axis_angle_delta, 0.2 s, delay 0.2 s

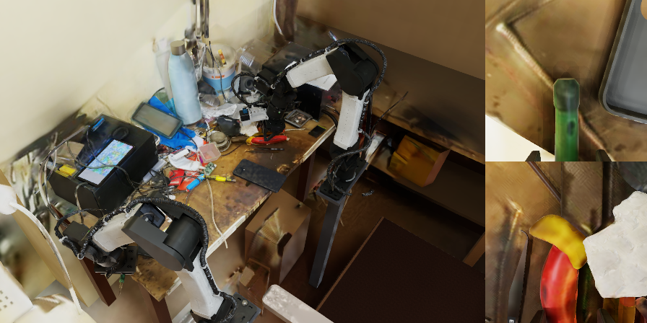R 297 -302 29, 20 17 -96, 70 -71 2, 35. L 322 325 14, 19 -28 -94, -81 -59 1, 37. Camera -270 593 1040, 40 -54 -74, -80 -60 0

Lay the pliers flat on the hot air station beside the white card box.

right position: -0.9 0.0 -1.1; rotation: 0.08 1.00 0.01 1.6; gripper: 3.5
left gripper: 3.6
